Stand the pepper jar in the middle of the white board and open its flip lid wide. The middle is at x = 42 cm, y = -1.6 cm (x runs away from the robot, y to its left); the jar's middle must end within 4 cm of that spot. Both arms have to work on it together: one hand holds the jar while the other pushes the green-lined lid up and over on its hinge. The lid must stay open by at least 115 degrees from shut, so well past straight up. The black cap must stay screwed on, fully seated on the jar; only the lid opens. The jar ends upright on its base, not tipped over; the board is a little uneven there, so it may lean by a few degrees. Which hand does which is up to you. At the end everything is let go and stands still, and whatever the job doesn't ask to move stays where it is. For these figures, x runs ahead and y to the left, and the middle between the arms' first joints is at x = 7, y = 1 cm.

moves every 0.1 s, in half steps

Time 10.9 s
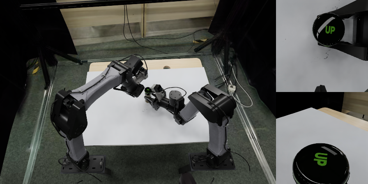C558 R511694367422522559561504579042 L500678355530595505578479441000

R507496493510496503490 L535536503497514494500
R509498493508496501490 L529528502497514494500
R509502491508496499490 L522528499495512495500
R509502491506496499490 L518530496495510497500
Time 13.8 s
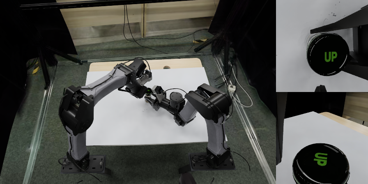C558 R511694367421518558559501581042 L505686358533594503573477435000

R505508495 L502512488494504501500
R505508495 L501508492
R505508495 L501504494
R505508495 L499504494
R505508495 L499504494
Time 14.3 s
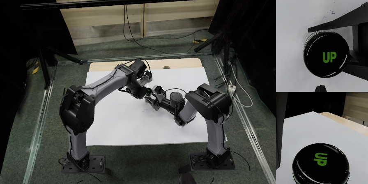C558 R511694366420517558559500581042 L505687357533594502572476435000

R505508495 L511504507501502496500
R504508497 L521504519507502491500
R504508497 L526504527509502489500
R502508498 L528504528511502488500
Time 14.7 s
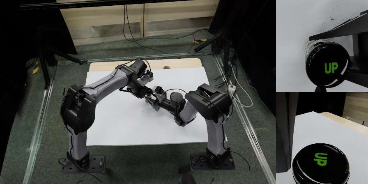C558 R512694366420517558559500581042 L507687359536593504571476434000

R504508497 L521492521507500491500
R502508498 L516482516505500493500
R502508498 L514470512505500495500
R502508498 L514462514505500495500
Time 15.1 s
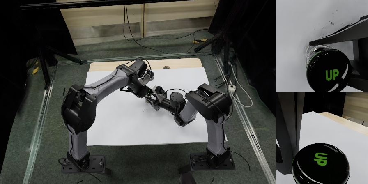C558 R512694366421517558559500581042 L508687360537593505571476434000

R502508498 L517454518505500493500
R499508496 L517450518507500493500
R497508494 L519452518507500491500
R497508494 L521454521509502491500
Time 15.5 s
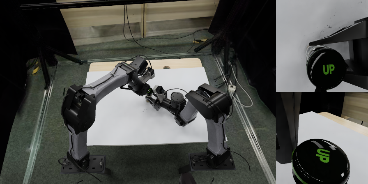C558 R513694367421517559560500580042 L509683362538592506571476434000

R497508496 L526452525511502488500
R497508496 L528454528512502486500
R497508496 L533470534511502488500
R497508496 L538482539509502491500
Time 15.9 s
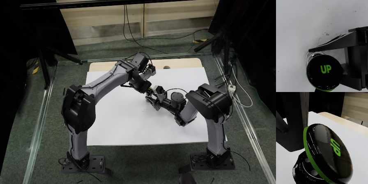C558 R513694367421517559560500580042 L511680364540591509570476433000

R497508496 L541490545509502491500
R499508496 L538492539507502493500
R497508496 L533490534507502493500
R497506496 L530490530507502493500
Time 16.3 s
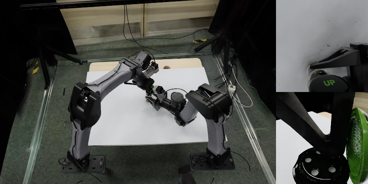C558 R513694367421517559560500580042 L515681369542590510569475432000

R499508496 L526492525507502493500
R499508496 L523494523505502495500
R499508496 L524496525505502495500
R497508496 L524496525505502495500
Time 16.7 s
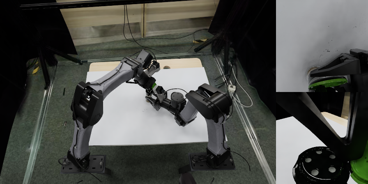C558 R513694367421517559560500580042 L517682371543590510568475432000

R497508496 L521496523505500495500
R499506496 L515496520506500497500
R499508496 L513496518
R499506496 L510496515
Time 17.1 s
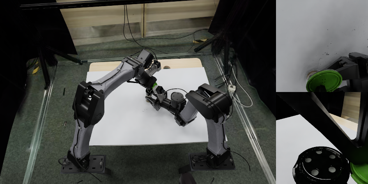C558 R513694367421517559560500580042 L519682372544589511568475431000

R499506496 L510496515
R499508496 L508496513
R499508496 L508496513
R499506496 L506496513
R499506496 L506496513
R499508496 L506496513
R499506496 L506496513
R497506496 L506494513
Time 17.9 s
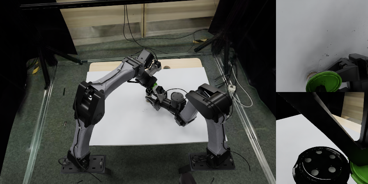C558 R513694367421517559560500580042 L519682372544589511568475431000

R499506496 L506494511
R499506496 L503496510
R499508496 L503496508
R497508496 L501496508
R497506496 L501496508
R499506496 L501496506
R499506496 L501496506
R499508496 L501496506
R497508496 L501496506
R499506496 L501496506
R499506496 L501498506
R499508496 L501498506
R499506496 L501498506
R499506496 L501498506
R497506496 L496480499
R499506496 L489462491
R499506496 L477442477506498497500
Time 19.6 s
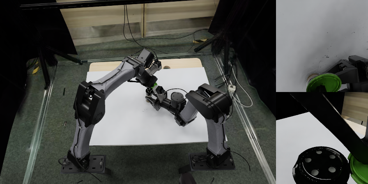C558 R513694367421517559560500580042 L520681373545589512568475431000

R499508496 L463420463507498495500
R499508496 L458414457507498495500
R500500498496500499540 L451400450511496490500
R500494498496500499540 L446404443513496488500
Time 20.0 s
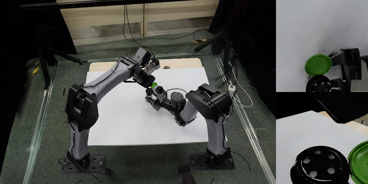C558 R513696366421520558560501580062 L516673368547587514567476430000

R500490498498500498540 L446426445509496491500
R495462507507500505514 L448428447512494486500
R491444511513500508509 L448428449516494484500
R490436514517500510500 L451438450514492484500
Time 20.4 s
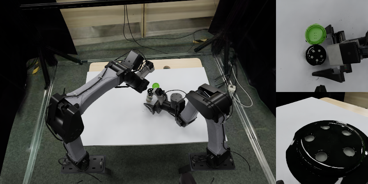C558 R514701364422528556560505580091 L508666359549585518567476429000

R506426503518500512500 L452432456516492482500
R525420491520500511500 L452434458517492479500
R543410476520500511500 L461450469512492484500
R553400475522500513500 L473460481508492487500
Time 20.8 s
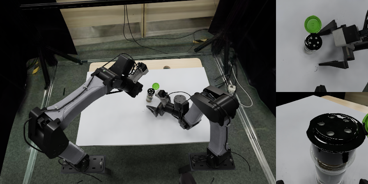C558 R519699359423530556560506580091 L503660353553581524566478429000

R550398479524500513500 L487470496505494489500
R546398480522498513500 L487482496501494492500
R539404478522496511500 L487484494501494494500
R536412481519496509500 L487484492501494494500
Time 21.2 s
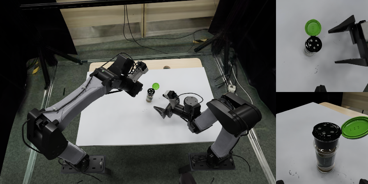C558 R528690354423526558561505579091 L503659353554580525566478429000

R528422484517496508500 L487484492499494494500
R521434489515496508500 L487484492499496494500
R517440492515496506500 L487484492499496494500
R513444494515498506500 L487484492501496494500
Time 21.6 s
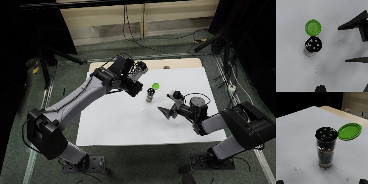C558 R532685351422525557560505580091 L503659353554580525566478429000

R512444496515498506500 L487484492499496494500
R510444499515498506500 L487484492501496494500
R510446501515498506500 L487484492501496494500
R510446501515498506500 L487484492501496494500
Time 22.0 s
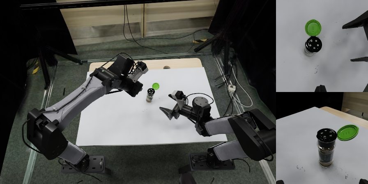C558 R534683349422525557560506580091 L503659353554580525566478429000

R508448499515498506500 L487484492499496494500
R505452503517498506500 L487484492499496494500
R501456506517498506500 L489482491501496494500
R501458508517500506500 L491482491501496494500
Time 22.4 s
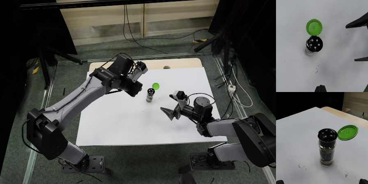C558 R535682348421525556559506580091 L503659354554580526567478429000

R501456508517500506500 L491482491501496494500
R501456510517500506500 L491482491501496494500
R499454510519500505500 L491482491501496494500
R500452512519500507500 L491482491501498494500
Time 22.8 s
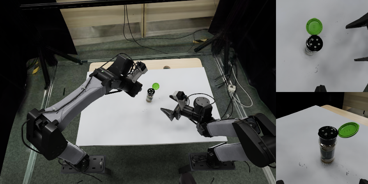C558 R535683348421526556559507580091 L503659353554580526567477429000

R500450512521500507500 L491480491501498494500
R500450512521500507500 L491480493501498494500
R500450512521500507500 L491480493501498494500
R500450512521500507500 L491480493501498494500
R500450512521500507500 L493480491501498494500
R500450512519500507500 L493480491501498494500
R497454510519500505500 L493484491501498494500
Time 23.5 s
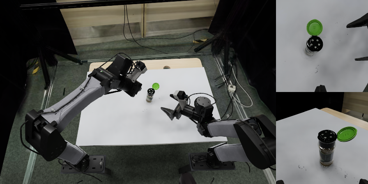C558 R535680348421524557559505580091 L502658353555579527567477429000

R497466508515500504500 L495490493
R497474508511500505500 L495492493
R497476508510500503500 L497490494
R497478508510500503500 L497490494
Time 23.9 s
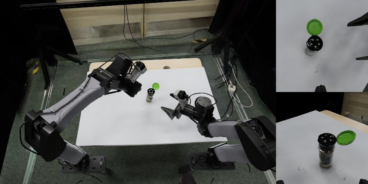C558 R535679348421522557559504580091 L502658353555579526567477430000

R497478508508500503500 L497490494
R497478508508500503500 L495490495
R497478508508500503500 L497490494
R497478508508500503500 L497490494
R497478508508500503500 L497490494
R497478508508500503500 L497490494
R497478508508500503500 L497490494
R497480508508500503500 L497490494
R497484506506500503500 L497492496
R499486506 L500496498
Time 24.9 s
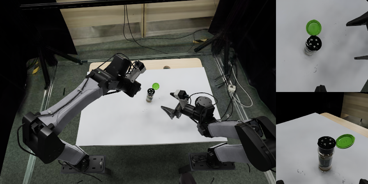C558 R535678349421520558559502581091 L502657352556578527567476430000

R499490506
R499492504
R499494506
R499494506
R499494506
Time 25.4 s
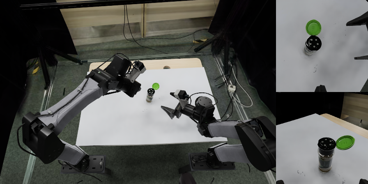C558 R535677349421520558559502581091 L502657352556578527567476430000

R499494504
R499496504
R499496504
R499496504
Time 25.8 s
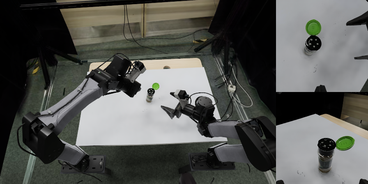C558 R535677349421519558559502581091 L502657352556578527567476430000

R499496504
R499496504
R501498504
R501498504
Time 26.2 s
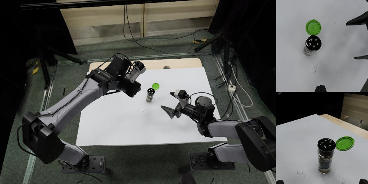C558 R535677349421519558559501581091 L502657352556578527567476430000

done
